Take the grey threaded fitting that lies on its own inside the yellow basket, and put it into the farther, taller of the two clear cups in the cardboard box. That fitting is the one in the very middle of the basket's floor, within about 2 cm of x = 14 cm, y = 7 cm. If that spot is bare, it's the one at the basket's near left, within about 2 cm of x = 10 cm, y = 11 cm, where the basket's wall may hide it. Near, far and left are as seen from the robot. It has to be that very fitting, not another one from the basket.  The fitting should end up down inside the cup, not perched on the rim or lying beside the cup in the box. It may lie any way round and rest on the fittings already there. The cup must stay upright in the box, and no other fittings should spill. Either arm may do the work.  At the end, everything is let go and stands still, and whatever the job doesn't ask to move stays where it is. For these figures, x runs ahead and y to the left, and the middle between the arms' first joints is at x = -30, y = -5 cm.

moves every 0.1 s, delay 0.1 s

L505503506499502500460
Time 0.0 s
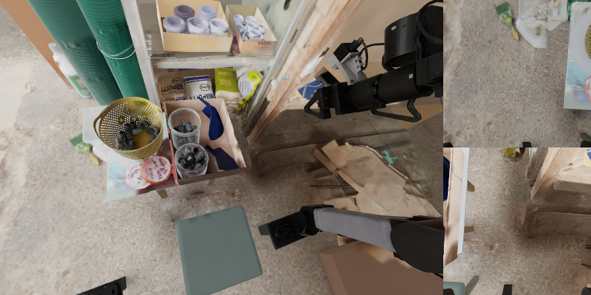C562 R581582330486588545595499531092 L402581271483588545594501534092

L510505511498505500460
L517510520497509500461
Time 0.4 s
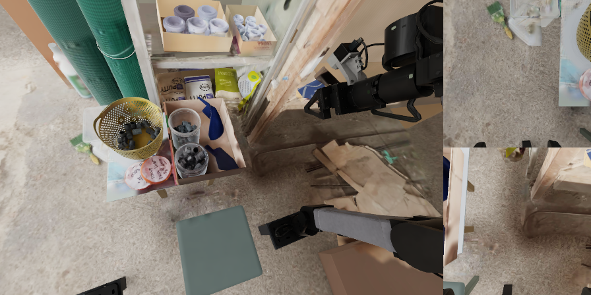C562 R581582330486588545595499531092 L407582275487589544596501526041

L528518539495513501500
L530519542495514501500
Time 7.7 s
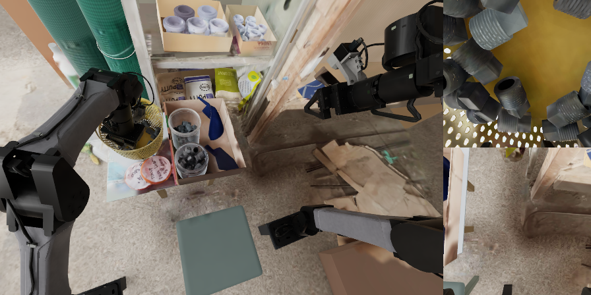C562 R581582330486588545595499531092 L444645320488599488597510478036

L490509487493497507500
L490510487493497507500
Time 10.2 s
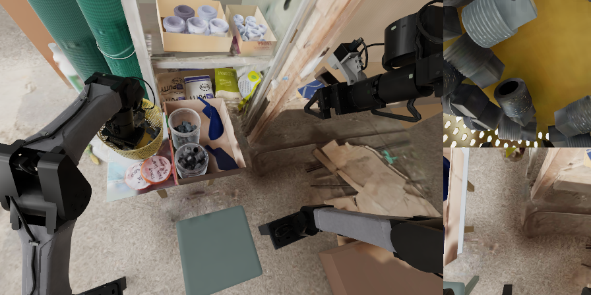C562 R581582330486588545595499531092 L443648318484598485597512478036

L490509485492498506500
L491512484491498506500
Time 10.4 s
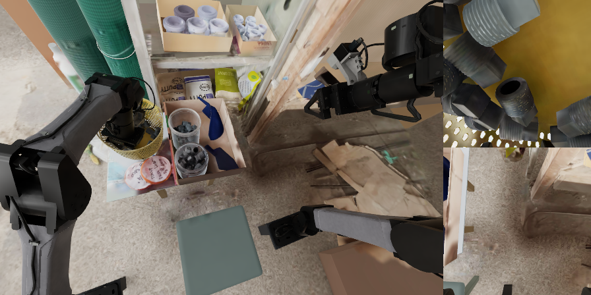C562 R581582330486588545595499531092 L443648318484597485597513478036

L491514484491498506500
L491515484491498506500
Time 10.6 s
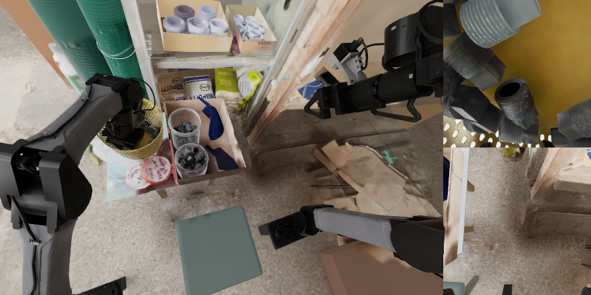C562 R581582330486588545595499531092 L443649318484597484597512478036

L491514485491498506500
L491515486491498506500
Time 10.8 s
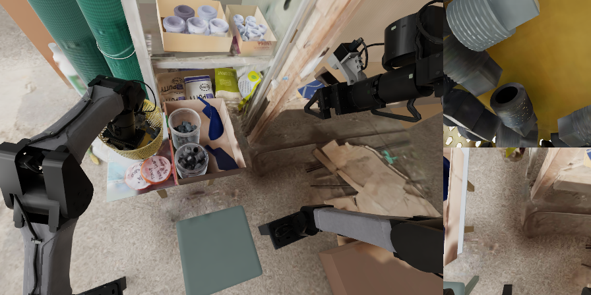C562 R581582330486588545595499531092 L443651318483597482597512477036

L490513486492498506500
L490509487493498506500
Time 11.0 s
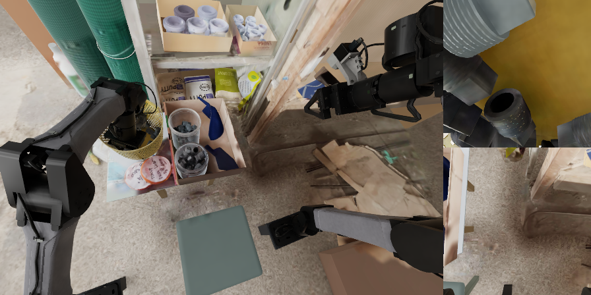C562 R581582330486588545595499531092 L443652317483597481597512477036

L490505488494497506500
L490505488494497506500
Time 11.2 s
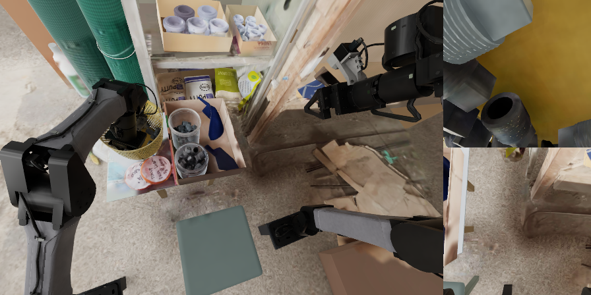C562 R581582330486588545595499531092 L443653317483597480597512477036

L490505488494498506500
L490505488494498506500
L489505488494498506500
L489505488494498506500
L490505488494498506500
L489505488494498506500
L489505488494498506500
L489505488494498506500
L490505488494498506500
L490505488494498506500
L490505488494498505500
L490505488494498505500
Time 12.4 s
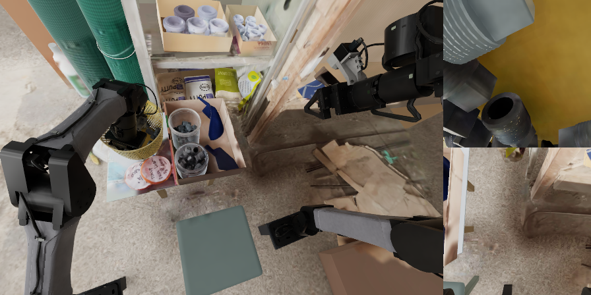C562 R581582330486588545595499531092 L443653317483597480597513477036

L490505488494498505500
L491506488494498505500
L491506488494498505500
L491506488494498505464
L491507488494498505464
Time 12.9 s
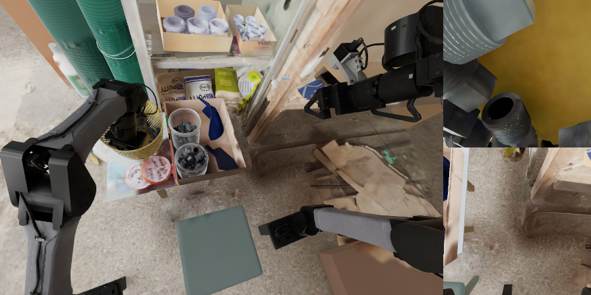C562 R581582330486588545595499531092 L443653317482596480597513477033

L491506488494498505472
L492506489494499504472
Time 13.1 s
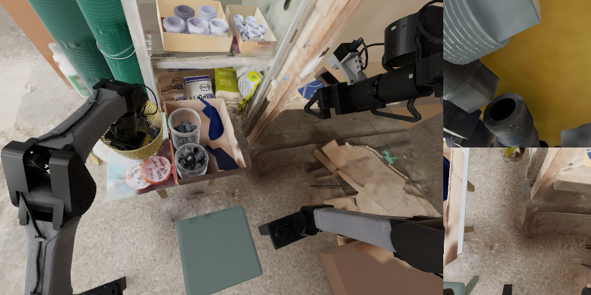C562 R581582330486588545595499531092 L443653317482596480597513478029

L492506489494499504472
L499503495497500501490
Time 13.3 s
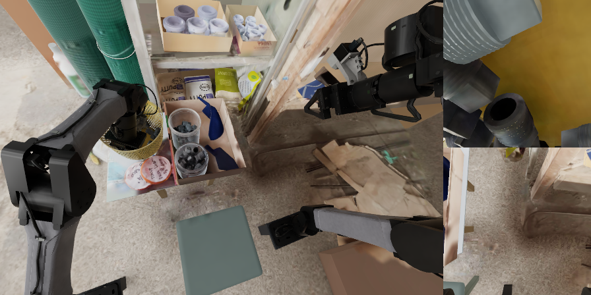C562 R581582330486588545595499531092 L443653317482596480597513478029

L505501502501501498490
L507494504502500496490
L508487506504499495490
L511479508507499493490
L512471510509498491490
L513459512512498490490
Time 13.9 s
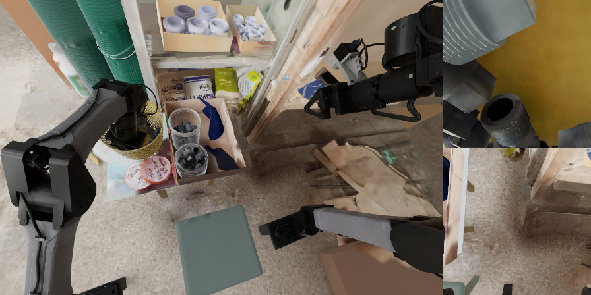C562 R581582330486588545595499531092 L443653317484597480597512478029

L512447514516498489490
L513432516520499487490
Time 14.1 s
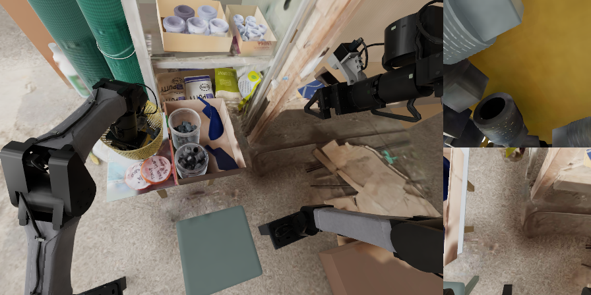C562 R581582330486588545595499531092 L444652317486597481597510479029

L513423516523499486490
L513420515524500486490
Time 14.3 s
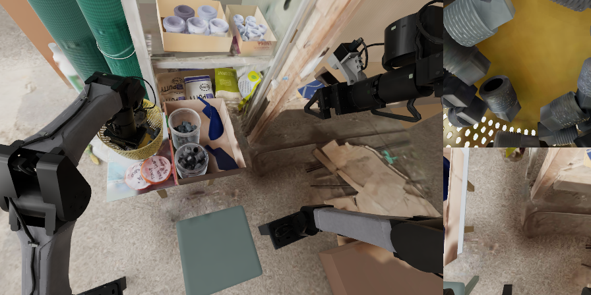C562 R581582330486588545595499531092 L446645319490599487598507480029

L512423513524500487490
L513426514524501489490
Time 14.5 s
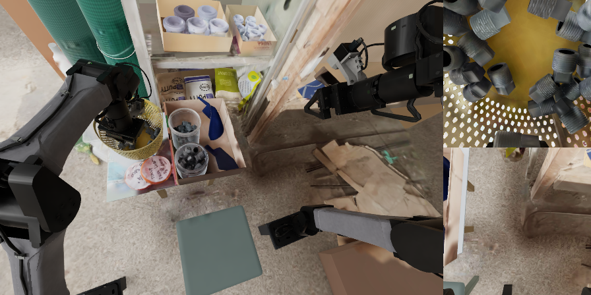C562 R581582330486588545595499531092 L448635320495600497598504481029

L515427517525502492490
L520428521526504494490
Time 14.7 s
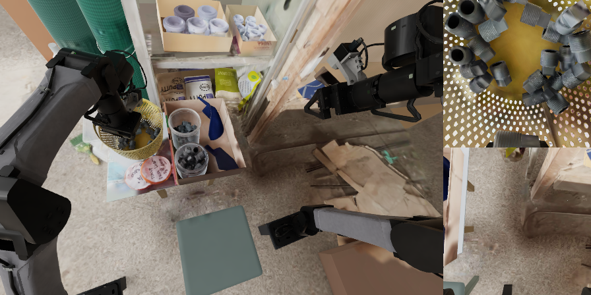C562 R581582330486588545595499531092 L449627321499600504598502481029

L525426525529505495490
L540437525529509494490
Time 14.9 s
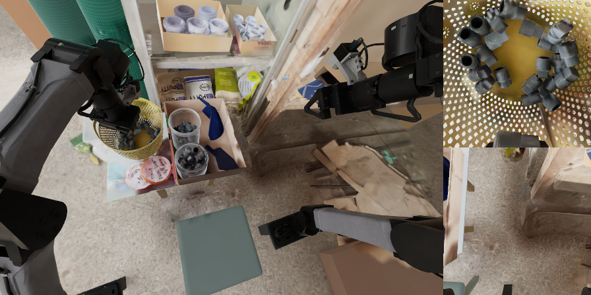C562 R581582330486588545595499531092 L450621323500599512598502481029

L550448524529511494490
L556459524528512493490
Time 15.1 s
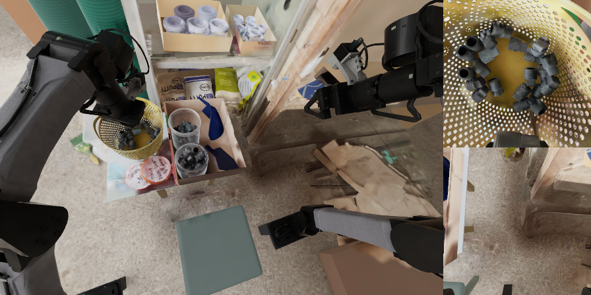C562 R581582330486588545595499531092 L456616325502598521597503476029

L558467524525511493490
L558470525523511492490
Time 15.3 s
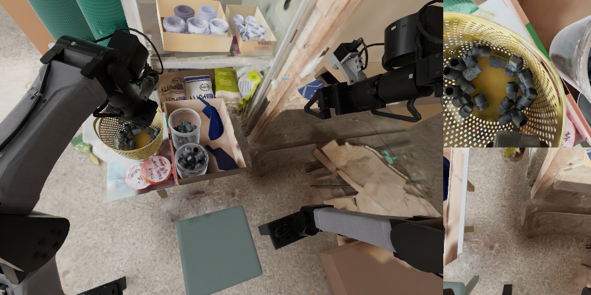C562 R581582330486588545595499531092 L465615327505596527595503470029

L558469525522511492490
L555473523519510492490
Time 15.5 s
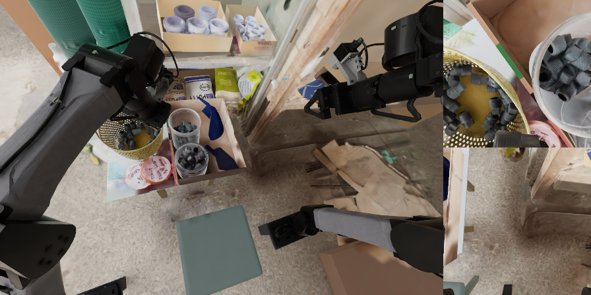C562 R581582330486588545595499531092 L474614329509594533593504464029

L553477522517509493490
L546479522515508493490
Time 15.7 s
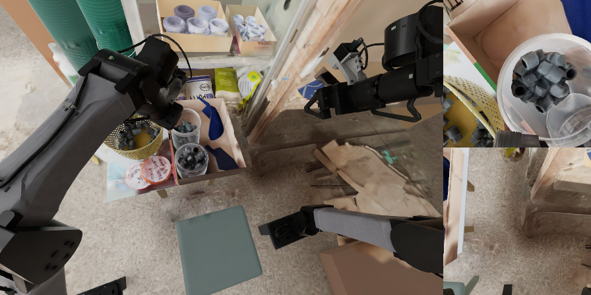C562 R581582330486588545595499531092 L482612329513592537591504459029

L539483521513506494490
L525484518511504495490
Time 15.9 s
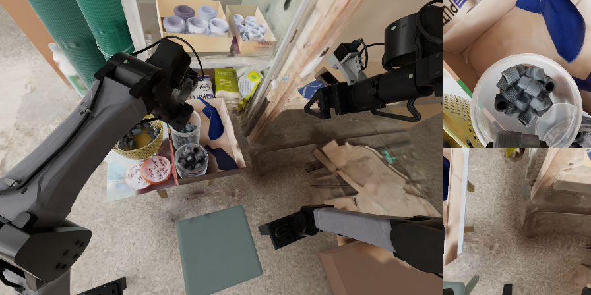C562 R581582330486588545595499531092 L488612330516591540589504455029

L515482516510502495490
L509480515509501495490
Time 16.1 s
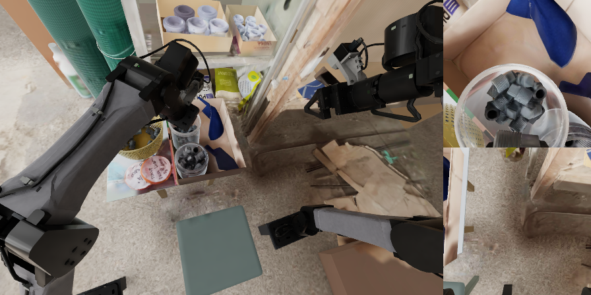C562 R581582330486588545595499531092 L491613331517590540588504454029

L508480515509500495490
L508480515509500495490
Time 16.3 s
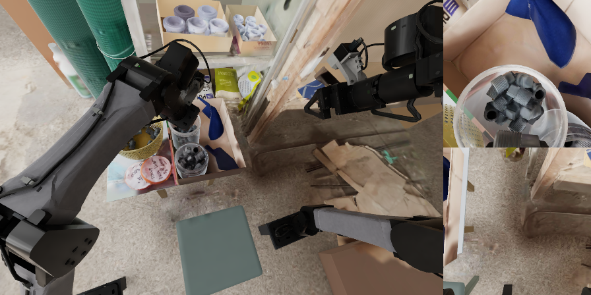C562 R581582330486588545595499531092 L491613331517590540588504454029

L507483514509501495490
L507483513508501495490
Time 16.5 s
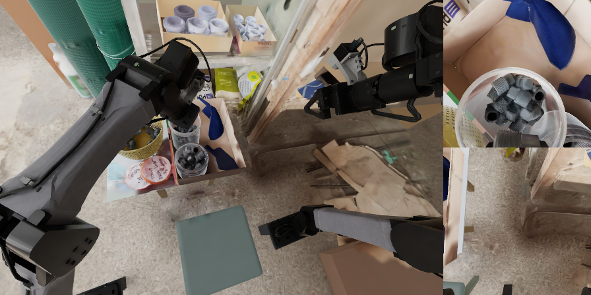C562 R581582330486588545595499531092 L491612331517590541588504454029

L507483513508501495490
L507484512508500496490
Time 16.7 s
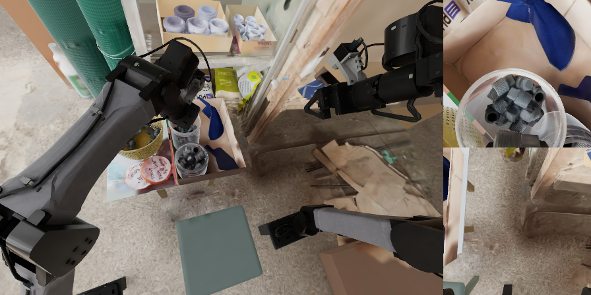C562 R581582330486588545595499531092 L491612332517590541588504454029

L507484512508500496490
L507484512508501496490
L507484513508501496490
L507484513508501496490
L507484513508500495490
L507484513508500496490
L507484513508501496490
L500500500500500500490
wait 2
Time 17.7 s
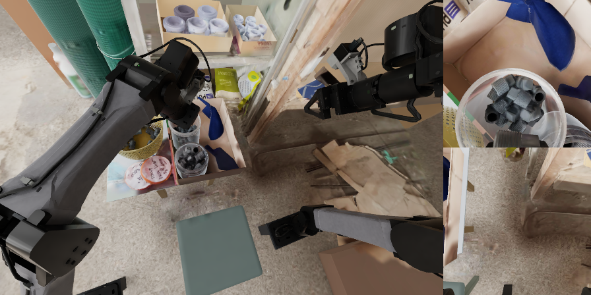C562 R581582330486588545595499531092 L491612331517590540588504454029

L501498503
L502497504
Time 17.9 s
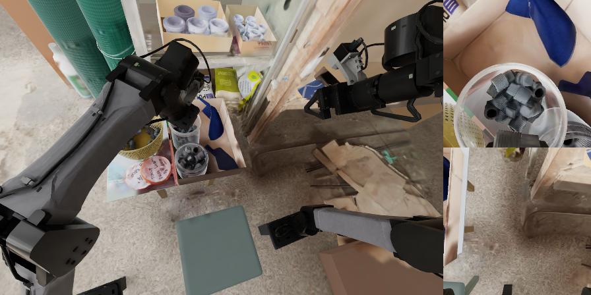C562 R581582330486588545595499531092 L491613331516590539588504453029

L502497504
L503501509
L503505514
L503509519502499499490
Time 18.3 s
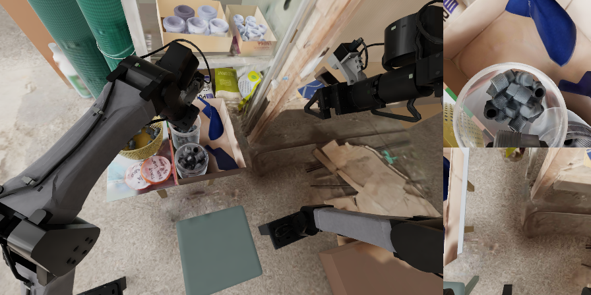C562 R581582330486588545595499531092 L491614331516591539588504453029

L504508522503499499490
L504504521504499498490
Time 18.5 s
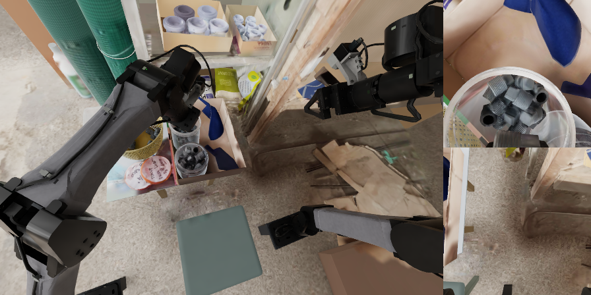C562 R581582330486588545595499531092 L492618332515592537588504453029

L502502519504499498490
L501501517504499498490
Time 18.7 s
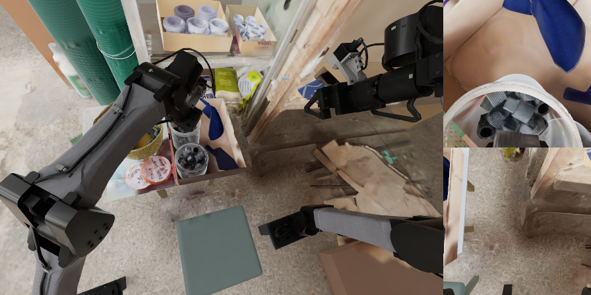C562 R581582330486588545595499531092 L493621334515592536588504453029

L501501517504499498490
L500502516504499498490
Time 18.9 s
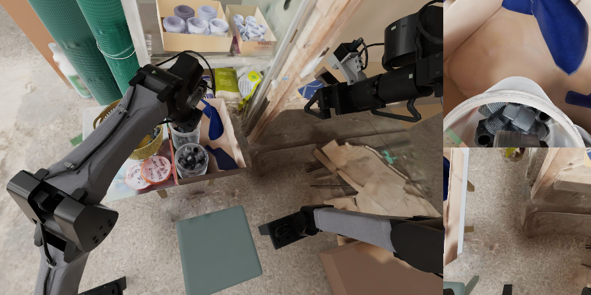C562 R581582330486588545595499531092 L493623335515592535588504453029

L500501516504499498490
L500501516504499498490
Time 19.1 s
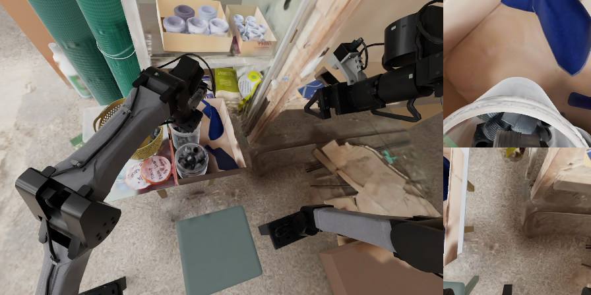C562 R581582330486588545595499531092 L493626336514593534588504453029

L501501517504499498490
L501497515505499498490
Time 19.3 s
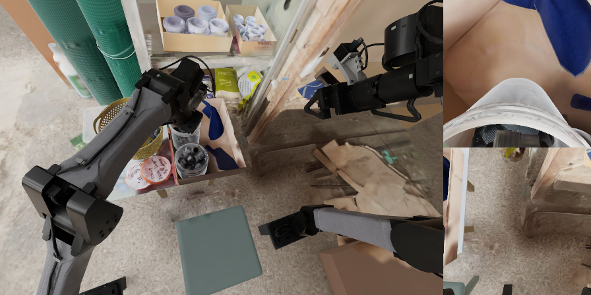C562 R581582330486588545595499531092 L493628336514593533588504454029

L501495513505499498490
L500493510504499498490
